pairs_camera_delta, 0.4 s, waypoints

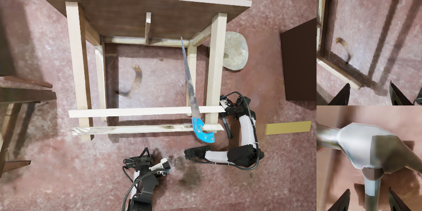R 466 33 983, -12 -5 99, 90 -42 9, 56. L -53 248 679, 6 -61 79, 24 78 58, 57. Camera 944, 12 7 -99

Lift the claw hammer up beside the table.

R: position x=-1 y=+0 z=+12 rotation rx=+0.3 ry=-0.1 rz=-0.1 grip=-1 | L: position x=+0 y=+0 z=+0 grip=+1
